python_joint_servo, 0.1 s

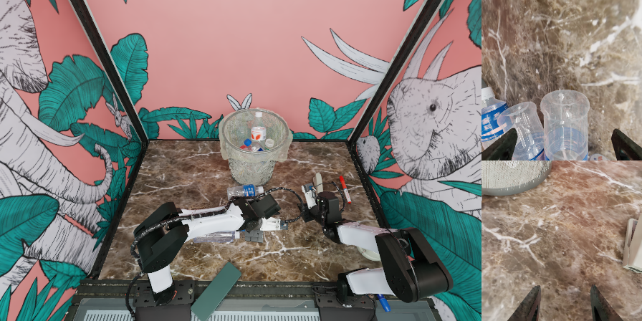R joints 14 80 21 20 -2 -7, 330 -222 58, 74 20 -64, 32 -94 7, 46. L joints -63 102 68 -35 -11 41, 228 -18 80, 33 -21 -92, -93 10 -35, 88. Camera -118 50 884, 64 0 -77, 1 -100 1
right.servo_j([0.245, 1.396, 0.365, 0.343, -0.030, -0.117])
right.gripper.move(0.046)
left.servo_j([-1.102, 1.772, 1.181, -0.615, -0.184, 0.711])
left.gripper.move(0.088)

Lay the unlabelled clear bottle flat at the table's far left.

left.servo_j([-1.078, 1.872, 1.145, -0.453, -0.169, 0.731])
left.gripper.move(0.089)
